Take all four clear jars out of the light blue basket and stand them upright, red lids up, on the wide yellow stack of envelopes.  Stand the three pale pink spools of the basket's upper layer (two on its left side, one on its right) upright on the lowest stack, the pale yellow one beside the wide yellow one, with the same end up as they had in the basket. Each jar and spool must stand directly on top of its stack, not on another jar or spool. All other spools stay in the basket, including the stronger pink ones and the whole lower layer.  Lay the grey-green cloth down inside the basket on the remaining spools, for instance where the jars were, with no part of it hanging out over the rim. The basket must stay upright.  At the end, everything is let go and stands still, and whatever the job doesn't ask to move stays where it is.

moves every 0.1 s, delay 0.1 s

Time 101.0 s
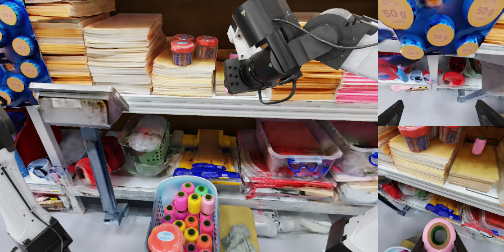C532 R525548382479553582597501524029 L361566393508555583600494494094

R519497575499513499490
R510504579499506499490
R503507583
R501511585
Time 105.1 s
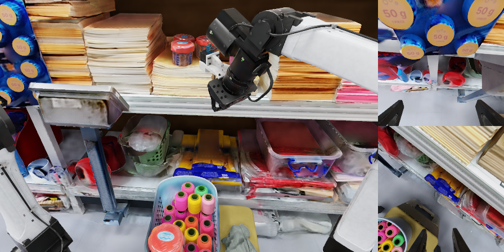C532 R517569382478584549581487557035 L361566393508555583600494494094

R478540428476469482500
R482539428476469483500
R489541432478472483500
R495544436480475484500
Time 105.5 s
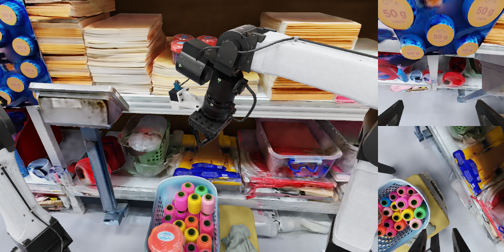C532 R506583363481596523556491582034 L361566393508555583600494494094

R504548449484482485500
R510549461487488487500
R513539476491494490500
R513529484494497493500
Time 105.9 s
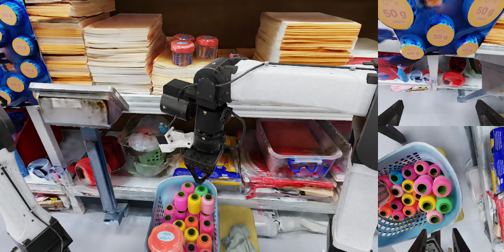C532 R507600349495600504540498592034 L361566393508555583600494494094

R508513489497498496500
R506504491498498497500
R504498492498498498500
R505498491498498498500
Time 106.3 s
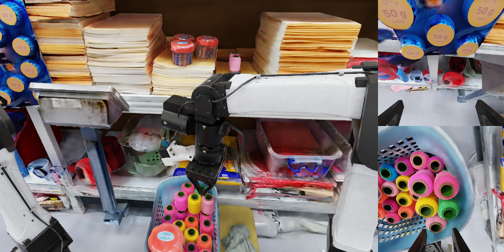C532 R507604348496600503539499592034 L361566393508555583600494494094

R506498491498498497500
R507498491498498497500
R507498491498498497500
R507498494498499498500
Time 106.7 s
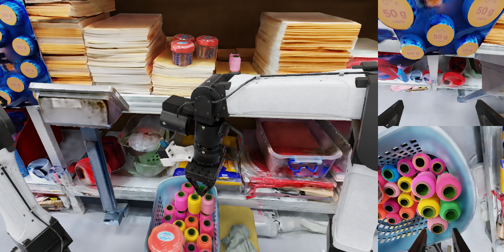C532 R507604347496600503538499592034 L361566393508555583600494494094

R505498496
R503498498
R502498499
R501498500
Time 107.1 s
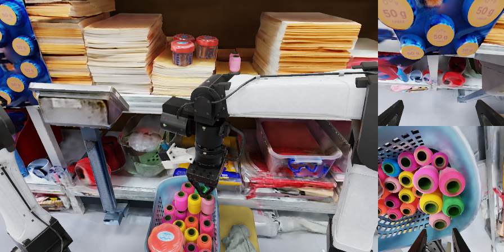C532 R508604346498600501537500593034 L361566393508555583600494494094

R500498500
R500498500
hold
hold
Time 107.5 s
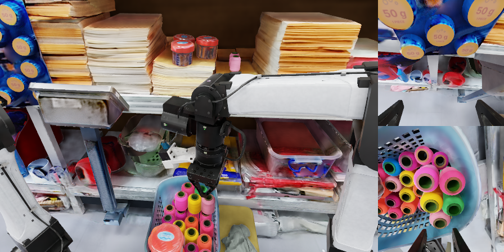C532 R509604346497600501537500593034 L361566393508555583600494494094

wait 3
R499504501
R498507502501500501500
R498510502
R496511502
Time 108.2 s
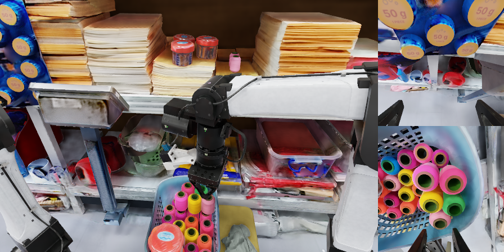C532 R509605346498600501537500593034 L361566393508555583600494494094

R496510503
R496509503
R497507502501500502500
R497504502
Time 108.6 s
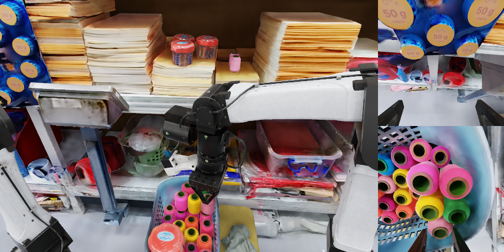C532 R510609345499600501537500593034 L361566393508555583600494494094

R497502502
R498500502
R498500502
R498500502
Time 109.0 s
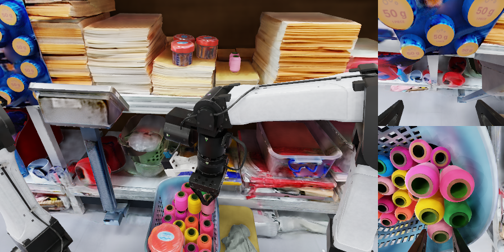C532 R510610345498600501537500593034 L361566393508555583600494494094

R498500502
R498500502
hold
hold
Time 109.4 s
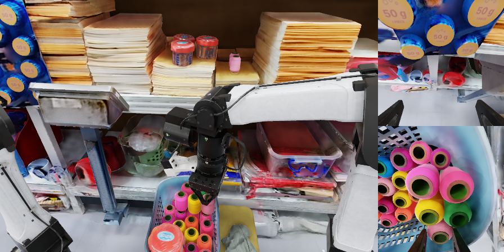C532 R509610346497600501537500593034 L361566393508555583600494494094

hold
hold
hold
R501500499500500499488
R502500499499500498488
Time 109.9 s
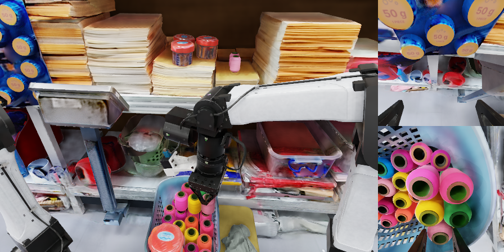C532 R509610346497600502537500593033 L361566393508555583600494494094

R505495496499501497491
R507490494498501496492
R507480490498501496492
R508470486498501496490
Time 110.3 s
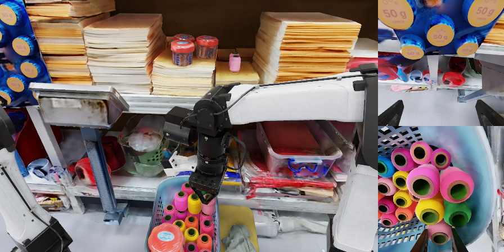C532 R509609345497600501537500593031 L361566393508555583600494494094

R508464485499500496490
R507460487499499497490
R504458491500499499490
R502457494501498501490
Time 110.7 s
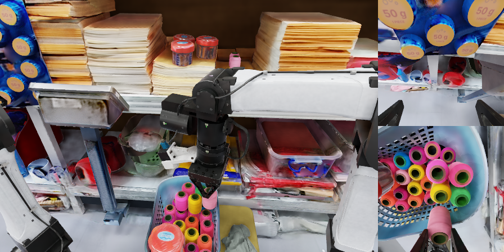C532 R509599342498600501535500594030 L361566393508555583600494494094

R494466489501498502490
R488476484501497503490
R477487473501496502490
R468493466500496502490
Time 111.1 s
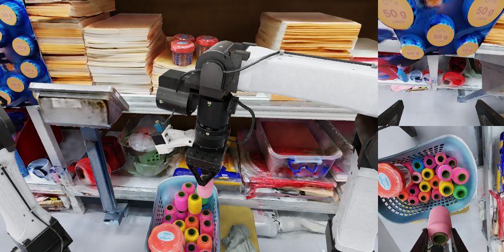C532 R506588339492600503531500595030 L361566393508555583600494494094

R461499461500495501490
R459504460500495500490
R462509463500496498490
R465510467500496497490
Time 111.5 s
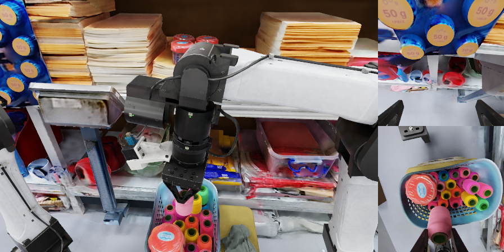C532 R492586324488599502519501598030 L361566393508555583600494494094

R474514479500498496490
R483518489500500495490
R494522497500502495490
R498523500500502495490
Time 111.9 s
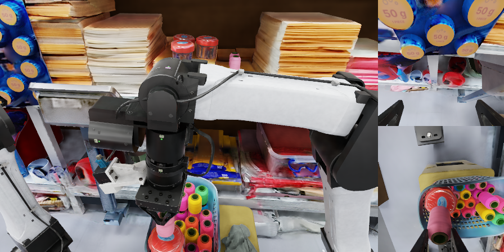C532 R487589318490600500516501599030 L361566393508555583600494494094

R499520500500502496490
R497512500
R495507500
R496505500
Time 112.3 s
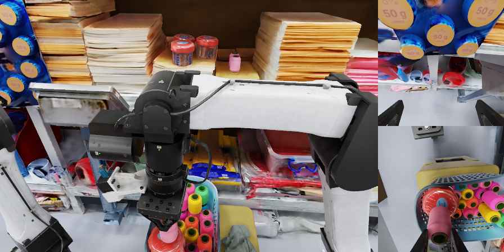C532 R487593318494600500516501599030 L361566393508555583600494494094

R497505500
R497506500
R498506500
R498506500
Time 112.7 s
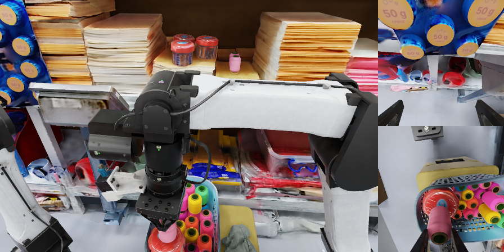C532 R487593318493600500517501599031 L361566393508555583600494494094

R498505500
R499503500
hold
hold
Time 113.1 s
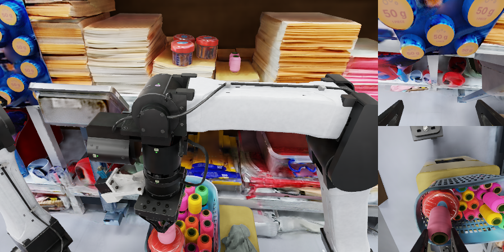C532 R487594318494600500518501598031 L361566393508555583600494494094

R495500500501499502528
R490499501501499504528
R480497503503500514519
R472493505504500523500
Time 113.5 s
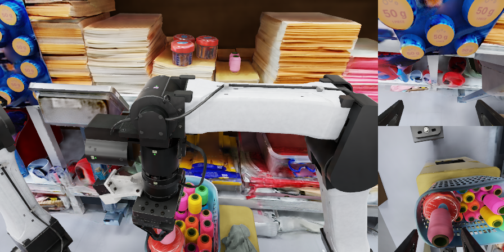C532 R485595318493600501518501598057 L361566393508555583600494494094

R471485505506500535500
R470470505507501547500
R473460504508501555500
R473455504508501558500
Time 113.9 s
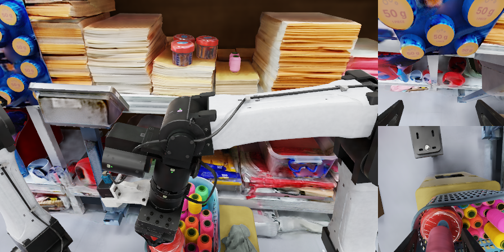C532 R483600318471596505517500598057 L361566393508555583600494494094

R475459504508501557500
R478463504508501555500
R485473503507501548500
R491477503506501542500
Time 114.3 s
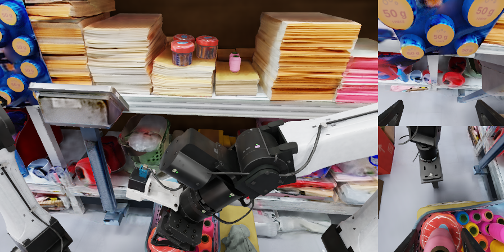C532 R484601318431572512517501598057 L361566393508555583600494494094

R496485502505500529490
R501493502504500517490
R497486501503499512494
R495482502502500510500
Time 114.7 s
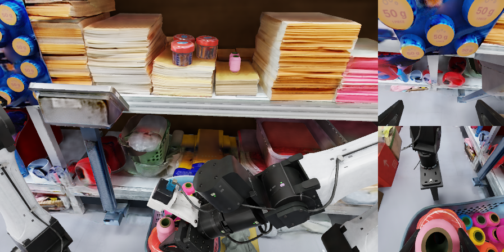C532 R486605318422561513517501598048 L361566393508555583600494494094

R496483502502500508500
R496483502502500508500
R496483502502500508500
R496483502502500508500
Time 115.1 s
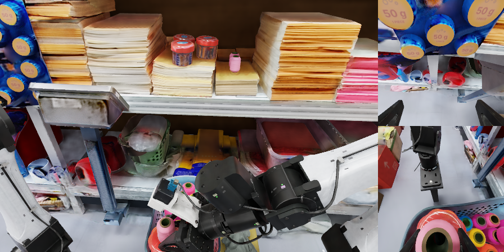C532 R486604318421560513517501598048 L361566393508555583600494494094

R497484501502500507500
R497488501501500505500
R499494501
hold
